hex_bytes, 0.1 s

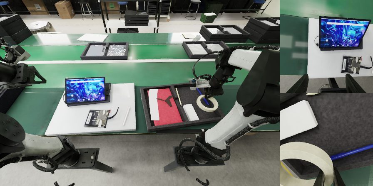R 367 489 369, 0 100 -2, 22 2 97, 15. L -423 323 313, 10 89 44, 98 -15 10, 59. Camera 588, 0 78 62, 100 0 0

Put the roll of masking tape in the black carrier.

7FE8008417FD80B7F9FFF8008008008008008005D3
